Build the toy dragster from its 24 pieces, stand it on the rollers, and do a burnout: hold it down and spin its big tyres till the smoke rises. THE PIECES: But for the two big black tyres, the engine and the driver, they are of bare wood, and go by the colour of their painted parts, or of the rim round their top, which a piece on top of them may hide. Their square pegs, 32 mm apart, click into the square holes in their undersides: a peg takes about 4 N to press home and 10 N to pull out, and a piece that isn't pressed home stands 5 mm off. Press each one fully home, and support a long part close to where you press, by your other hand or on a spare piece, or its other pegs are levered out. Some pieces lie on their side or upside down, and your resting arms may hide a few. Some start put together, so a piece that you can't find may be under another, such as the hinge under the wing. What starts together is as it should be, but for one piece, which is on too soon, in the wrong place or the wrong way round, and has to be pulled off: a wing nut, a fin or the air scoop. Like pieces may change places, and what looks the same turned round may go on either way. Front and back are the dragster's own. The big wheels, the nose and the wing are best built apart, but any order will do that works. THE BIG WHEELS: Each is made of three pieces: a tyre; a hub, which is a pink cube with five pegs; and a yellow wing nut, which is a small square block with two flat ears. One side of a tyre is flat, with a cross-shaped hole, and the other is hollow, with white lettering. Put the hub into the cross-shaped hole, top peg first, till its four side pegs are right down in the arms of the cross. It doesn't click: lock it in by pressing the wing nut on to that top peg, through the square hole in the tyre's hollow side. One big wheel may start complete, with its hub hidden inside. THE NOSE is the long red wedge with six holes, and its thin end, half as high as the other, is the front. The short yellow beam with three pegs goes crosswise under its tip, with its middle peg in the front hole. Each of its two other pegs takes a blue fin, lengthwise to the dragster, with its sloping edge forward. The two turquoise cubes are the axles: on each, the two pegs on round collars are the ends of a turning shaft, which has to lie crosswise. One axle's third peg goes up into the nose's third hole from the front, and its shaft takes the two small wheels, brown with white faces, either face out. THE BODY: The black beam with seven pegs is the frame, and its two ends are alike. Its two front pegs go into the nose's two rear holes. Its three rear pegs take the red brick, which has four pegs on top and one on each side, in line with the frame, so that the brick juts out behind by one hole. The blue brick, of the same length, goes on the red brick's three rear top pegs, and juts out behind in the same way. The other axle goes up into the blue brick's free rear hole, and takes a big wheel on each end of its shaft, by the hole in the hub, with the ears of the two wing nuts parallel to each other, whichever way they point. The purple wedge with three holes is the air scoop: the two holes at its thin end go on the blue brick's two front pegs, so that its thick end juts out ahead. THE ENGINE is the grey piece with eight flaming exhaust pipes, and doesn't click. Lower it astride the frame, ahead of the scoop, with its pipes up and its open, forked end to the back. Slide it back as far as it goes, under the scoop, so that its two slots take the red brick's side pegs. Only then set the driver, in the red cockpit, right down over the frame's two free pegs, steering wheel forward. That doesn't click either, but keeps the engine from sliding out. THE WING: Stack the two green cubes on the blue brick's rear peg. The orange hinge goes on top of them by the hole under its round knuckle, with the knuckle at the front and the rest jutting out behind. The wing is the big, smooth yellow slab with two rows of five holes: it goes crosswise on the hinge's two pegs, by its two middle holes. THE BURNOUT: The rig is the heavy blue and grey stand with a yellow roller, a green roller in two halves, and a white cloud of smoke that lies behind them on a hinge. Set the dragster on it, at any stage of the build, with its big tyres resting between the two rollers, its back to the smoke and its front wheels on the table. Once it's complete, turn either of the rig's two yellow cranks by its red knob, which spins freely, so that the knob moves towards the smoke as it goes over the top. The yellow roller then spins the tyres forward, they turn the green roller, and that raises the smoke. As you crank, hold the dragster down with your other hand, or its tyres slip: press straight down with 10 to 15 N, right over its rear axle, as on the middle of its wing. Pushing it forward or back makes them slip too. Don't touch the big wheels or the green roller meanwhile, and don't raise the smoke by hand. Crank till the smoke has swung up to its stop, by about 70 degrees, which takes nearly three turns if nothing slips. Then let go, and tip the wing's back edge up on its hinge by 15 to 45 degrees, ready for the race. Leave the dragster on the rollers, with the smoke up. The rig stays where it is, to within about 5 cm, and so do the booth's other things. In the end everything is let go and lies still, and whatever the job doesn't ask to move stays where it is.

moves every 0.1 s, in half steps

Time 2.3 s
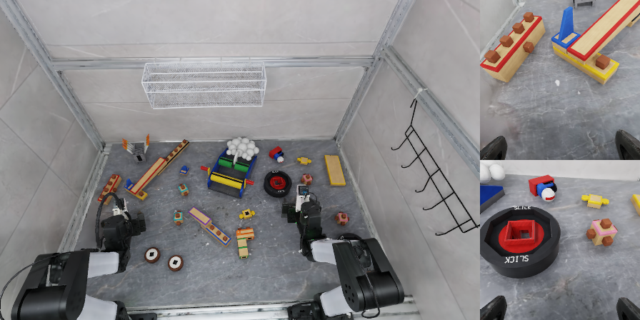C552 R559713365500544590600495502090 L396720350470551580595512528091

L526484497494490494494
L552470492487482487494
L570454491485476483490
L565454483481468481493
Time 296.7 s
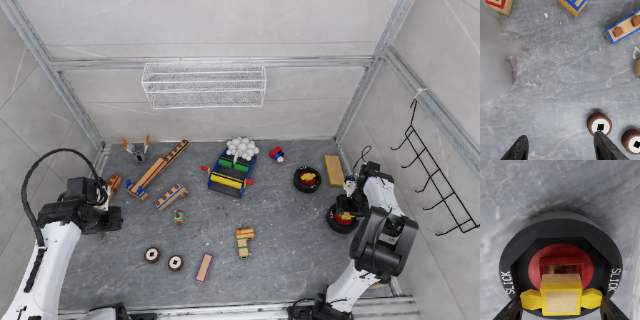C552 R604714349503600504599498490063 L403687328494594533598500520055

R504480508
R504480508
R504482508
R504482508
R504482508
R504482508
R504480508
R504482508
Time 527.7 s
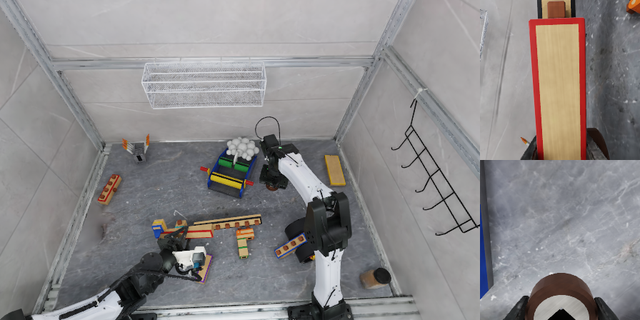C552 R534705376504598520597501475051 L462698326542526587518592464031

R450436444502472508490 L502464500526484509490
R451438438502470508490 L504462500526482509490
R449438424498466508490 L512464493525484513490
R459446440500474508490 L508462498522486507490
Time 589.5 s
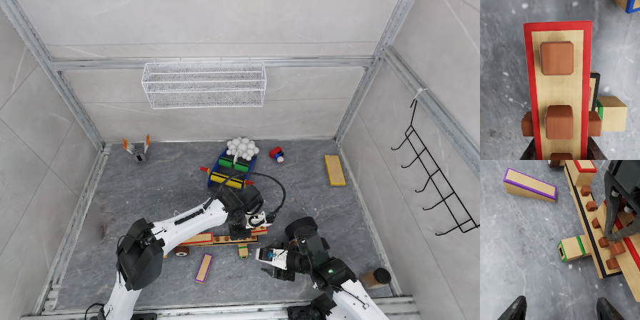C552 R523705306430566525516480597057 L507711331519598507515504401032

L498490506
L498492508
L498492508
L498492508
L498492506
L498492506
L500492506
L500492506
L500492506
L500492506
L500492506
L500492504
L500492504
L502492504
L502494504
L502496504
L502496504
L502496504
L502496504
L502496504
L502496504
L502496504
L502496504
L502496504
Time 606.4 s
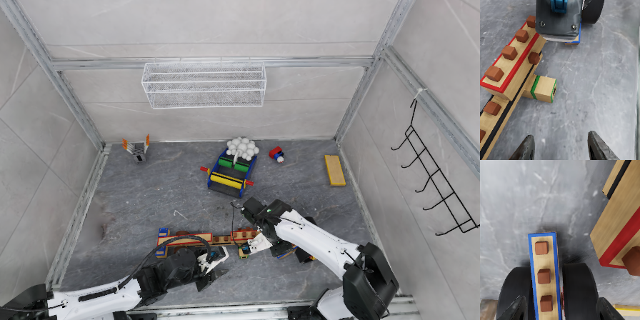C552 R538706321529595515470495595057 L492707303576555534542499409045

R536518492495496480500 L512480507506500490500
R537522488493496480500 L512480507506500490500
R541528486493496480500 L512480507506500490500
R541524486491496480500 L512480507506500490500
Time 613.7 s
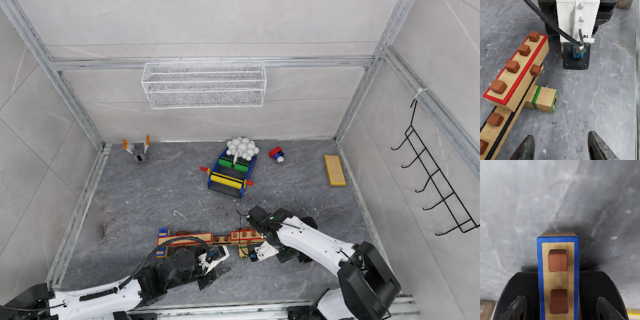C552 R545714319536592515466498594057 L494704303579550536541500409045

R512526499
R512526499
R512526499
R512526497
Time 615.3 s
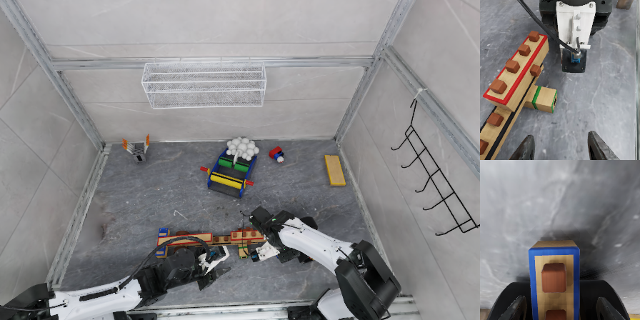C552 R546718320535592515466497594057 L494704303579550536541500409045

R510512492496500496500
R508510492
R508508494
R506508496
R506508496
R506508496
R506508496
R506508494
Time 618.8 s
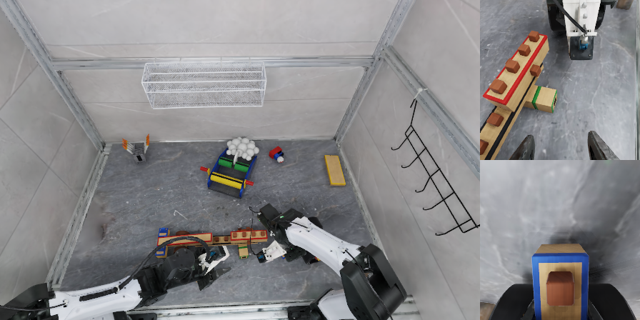C552 R552717318533594509466503594031 L494704303579550536541500409045

R494438498489494532490
R484440503488496536490
R476434507490502540490
R469430511490508544490
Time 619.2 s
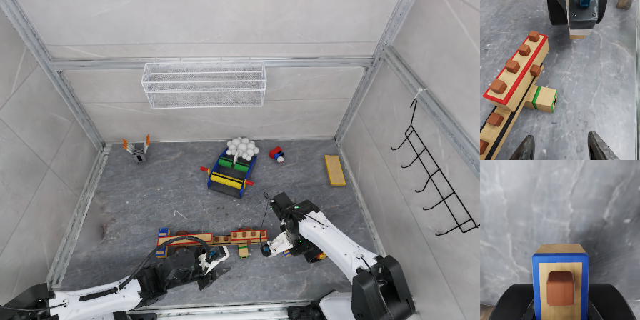C552 R552711319520598502467504594031 L494704303579550536541500409045

R465426512490514546490
R463426512490516546490
R459426510488520546490
R456428510488524546490
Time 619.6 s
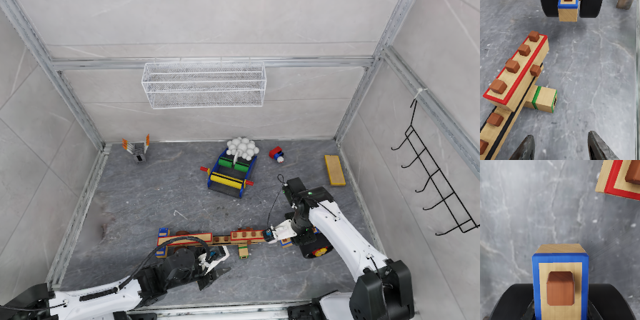C552 R548701322498600496477503597031 L494704303579550536541500409045

R435442517494524540490
R423456523500524534490
R421466524505522528490
R425470525505520524490
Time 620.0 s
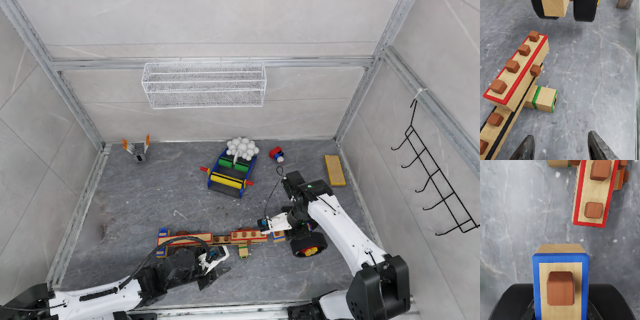C552 R541698324486599494486504599031 L494704303579550536541500409045

R433470529507520520490
R443470529507518518490
R449470528507516518490
R453470524507514516490
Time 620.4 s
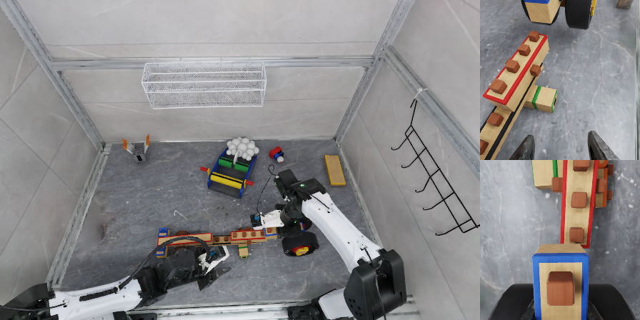C552 R535698326483598495492504600031 L494704303579550536541500409045

R455470522509512516490
R461476520509510514490
R469482521507508514490
R473484519507506514490
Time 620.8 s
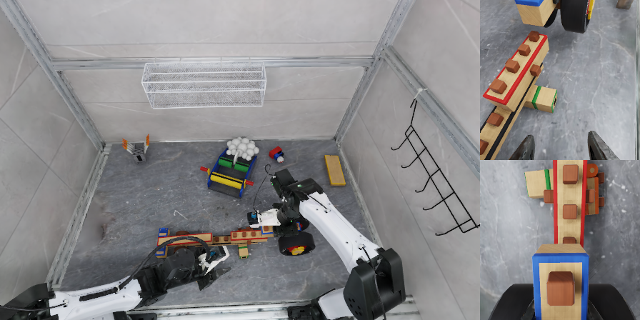C552 R533698327481598497496502600031 L494704303579550536541500409045

R475488515505504512490
R477490511505504512490
R480490509503502512490
R480490507503502512490
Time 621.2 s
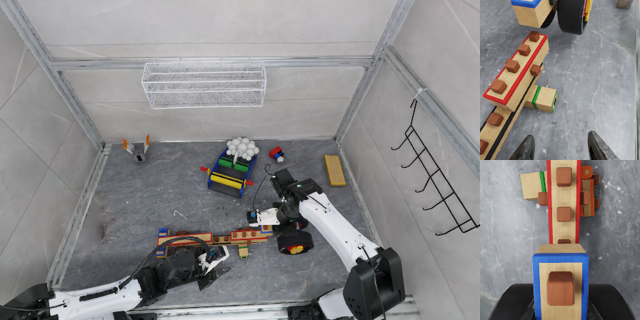C552 R532698327481598498496501600031 L494704303579550536541500409045

R480488507503502512490
R482488505504502510490
R482488505504502510490
R482486505504502510490
R482486505502502510490
R482486505502502510490
R482486505504502510490
R482486505504502510490
R482486505504502510490
R482486505504502510490
R482486505504502510490
R476490505504500510490
R472494505504500508490
R466496502504500508490
R462498504504500506490
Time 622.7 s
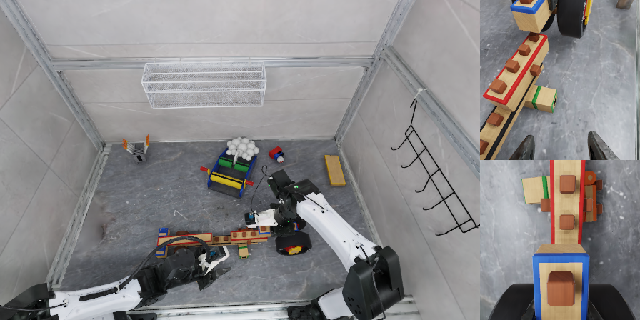C552 R530699327481598497495502600031 L494704303579550536541500409045

R460496506504502508490
R458492508504504508490
R458490508506504508490
R456490508506504508490
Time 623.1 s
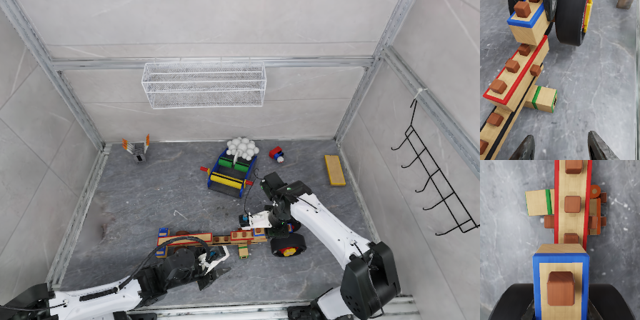C552 R526701326481598496494502600031 L494704303579550536541500409045

R456490510506504510490
R458490510506506510490
R461486510504504510490
R461484510504504510490
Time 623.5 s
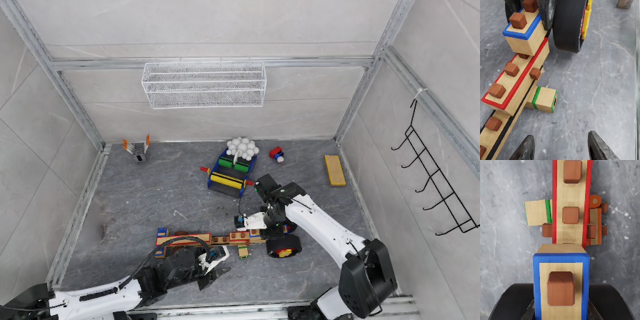C552 R523702325482598496494503600031 L494704303579550536541500409045

R461484510504504510490
R461480512505504512490
R461480512505502512490
R461480512505502512490
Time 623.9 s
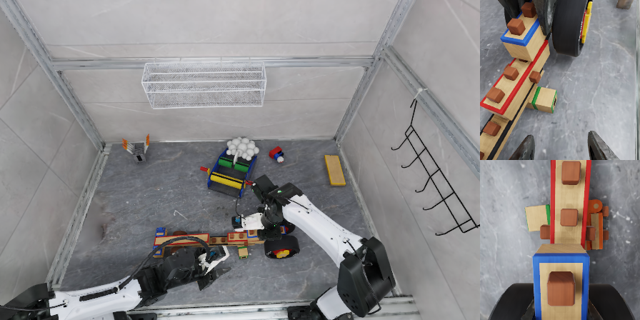C552 R521703325482598496495503600031 L494704303579550536541500409045

R461482512506502510490
R463482512506502510490
R469480515506504510490
R475480515506504510490
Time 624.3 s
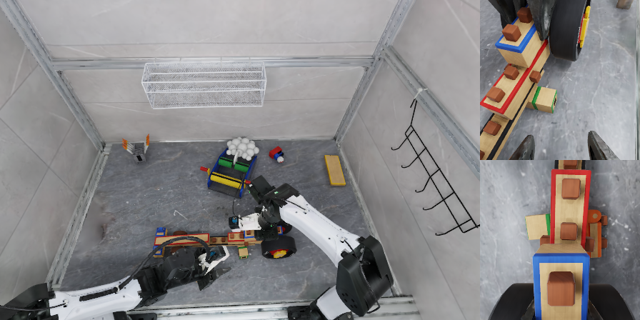C552 R519703325481598497494502600031 L494704303579550536541500409045

R477480513506504510490
R477480513506502508490
R479480513506502508490
R479480513506502508490
R479480513506502508490
R479480513504502508490
R479480513504502508490
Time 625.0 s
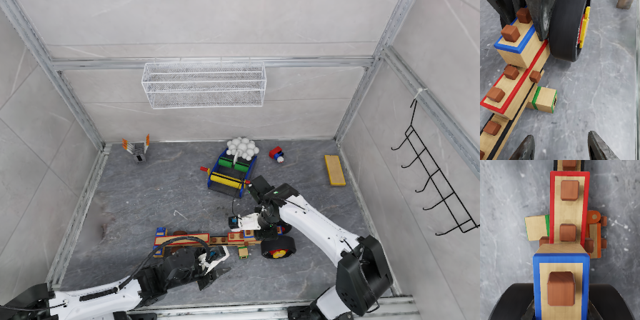C552 R518703325481598497495502600031 L494704303579550536541500409045

R481480511506502508490
R484480509506502508490
R484480509506502508490
R484480509506502508490
R484480509506502508490
R484480509506502508490
R484480509506502508490
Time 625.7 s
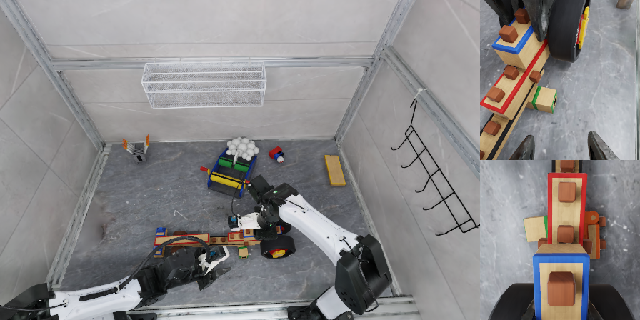C552 R518703326481598497495503600031 L494704303579550536541500409045

R484480509506500508490
R484480509506500508490
R484480509506500508490
R484480509506500508490
R492476508506502510490
R498470506504504510490
R502468504503504512490
R502466502503504512490
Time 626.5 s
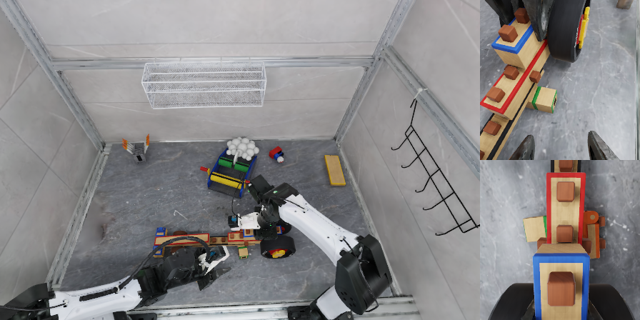C552 R518703326480598497496503600031 L494704303579550536541500409045

R500466504505504512490
R496468502506502510490
R494472500504502510490
R494474500504500510490
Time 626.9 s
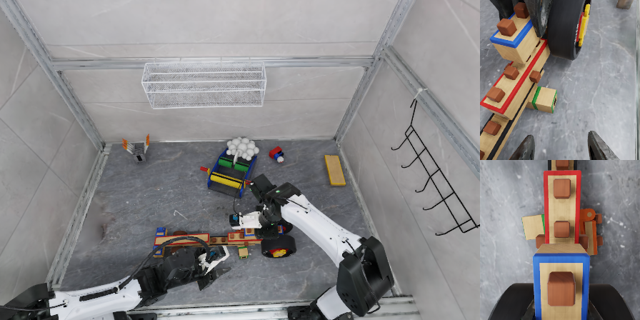C552 R519702326480598497497502600031 L494704303579550536541500409045

R486474501504500510490
R480476501506500510490
R474476501506500510490
R472478501504500510490
R474478501504500510490
R474478505504502510490
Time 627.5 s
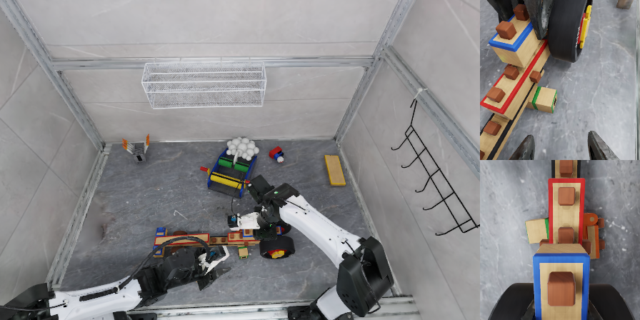C552 R517702325480598497497502600031 L494704303579550536541500409045

R472482505504502510490
R472482505504502508490
R472484505504500508490
R478484507502500508490
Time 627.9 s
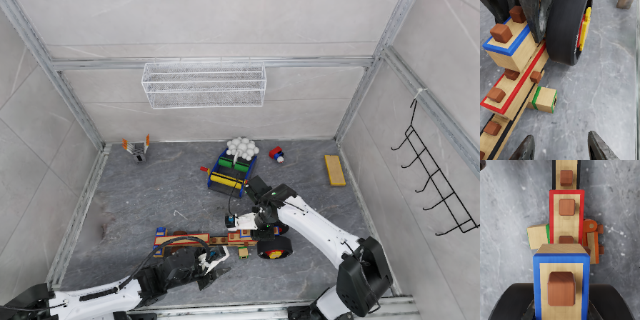C552 R515701325479598498497501600031 L494705303579550536541500409045

R482486507502502508490
R486486507502502508490
R486484507504502508490
R486484507504500508490
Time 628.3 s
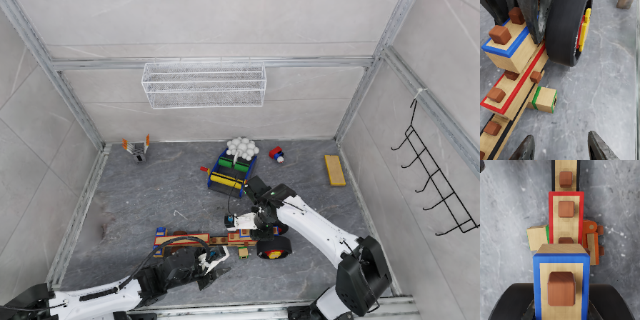C552 R515701325479598498497502600031 L494705303579550536541500409045

R486484507504500508490
R486484507504500508490
R486484507504500508490
R486484507504500508490
R486486507504500508490
R488488505502500506490
R492492502
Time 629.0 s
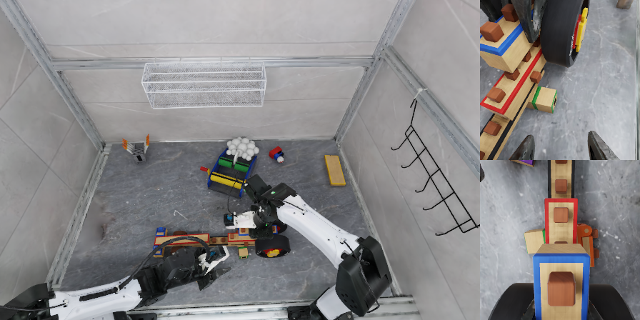C552 R514700326477597499497500600031 L494705303579550536541500409045

R496494500
R496496498
R496496498
R496496498
R498496498
R498496498
R498498498
R498498498
R498498498
R498498498
R498498498
R496500498
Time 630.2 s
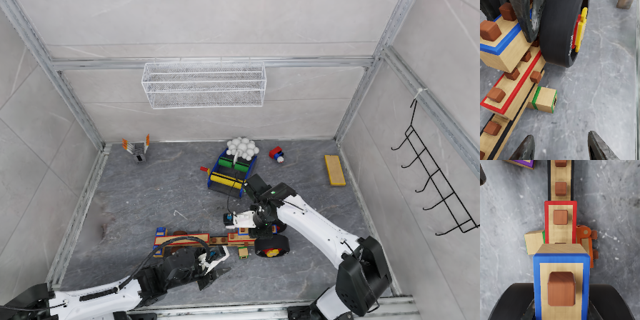C552 R513700326476597499497500600031 L494705303579550536541500409045

R496504498
R496508500
R496512500
R496514498
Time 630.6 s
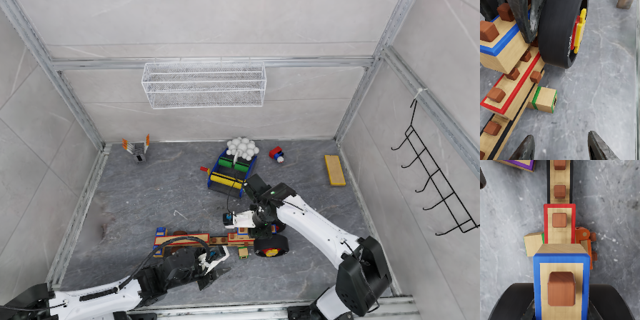C552 R513700326476597500497500600031 L494705303579550536541500409045

R498518498
R500520496
R500522496
R500522496
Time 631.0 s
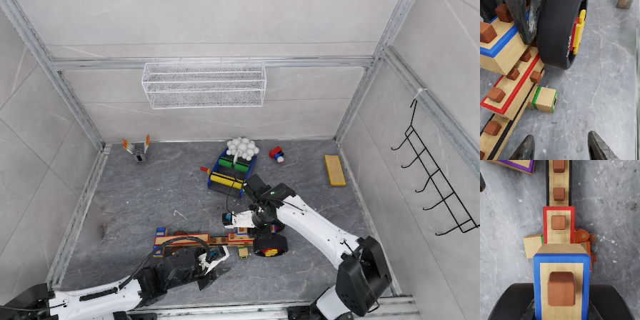C552 R512700326475597500498499600031 L494705303579550536541500409045

R500522496
R502522496
R502522496
R502522496
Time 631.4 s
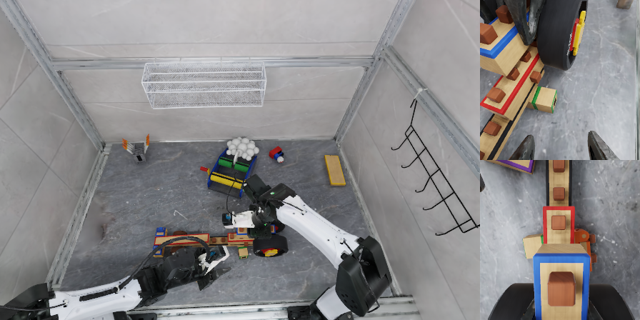C552 R512700326475597500498499600031 L494705303579550536541500409045

R502520496
R502520496
R500516496
R500512496
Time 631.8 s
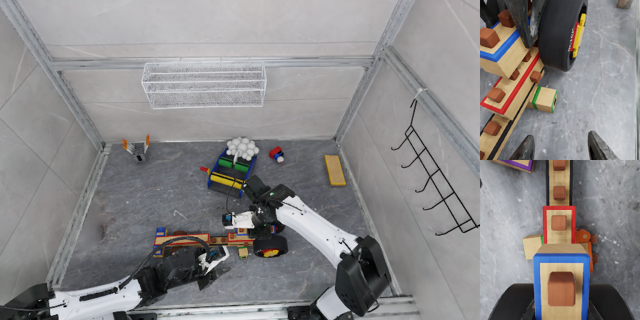C552 R512701326475597500498500600031 L494705303579550536541500409045

R502512496
R502512496
R502512496
R502512496
R502512496
R502510496
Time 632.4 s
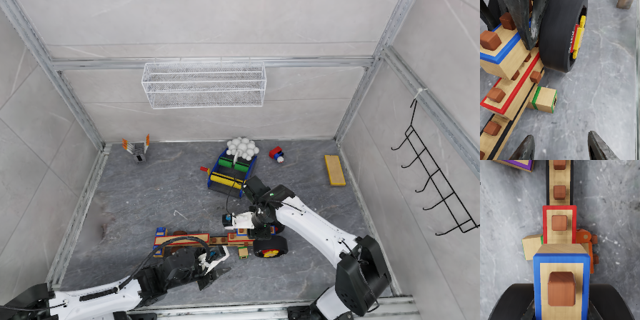C552 R512702326475597500498500600031 L494705303579550536541500409045

R500506496
R500502496
R502502498
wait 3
R500502498
R500504498
R500506498
R502508498
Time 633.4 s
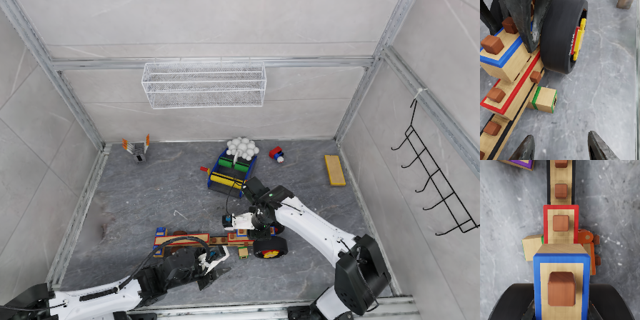C552 R512703326476597499497500600031 L494705303579550536541500409045

R502508498
R502510498
R504510498
R506514496498500498490
